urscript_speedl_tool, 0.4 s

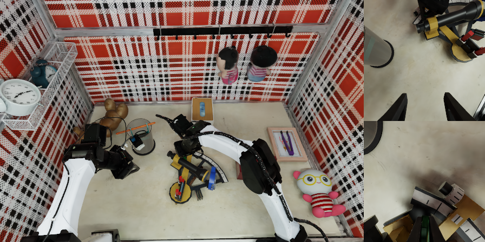R -5 829 506, -22 95 22, 91 11 40, 11. L -189 700 379, 46 82 32, 58 -1 -82, 46. Camera 898, -1 77 64, 100 1 0

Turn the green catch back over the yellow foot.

speedl(in_tool([-0.003, 0.001, -0.006, 0.12, -0.06, -0.05]), a=5) # right
rq_move(224) # right
speedl(in_tool([0.000, 0.000, 0.000, 0.00, 0.00, 0.00]), a=5) # left
rq_move(129) # left
